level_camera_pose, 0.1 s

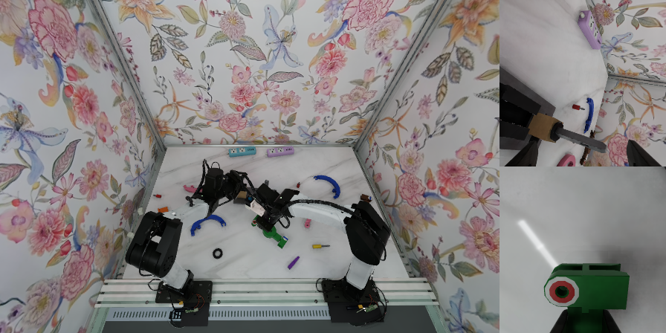R 56 825 363, -28 96 8, 60 11 79, 24. L -30 743 526, 62 42 66, 29 -91 30, 68. Camera 892, 0 77 63, 100 0 0
R514706341472596508560511579024 L493686381562542566529409530068

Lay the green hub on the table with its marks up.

R516711342483598510558502581000 L491686382560543567531410530068
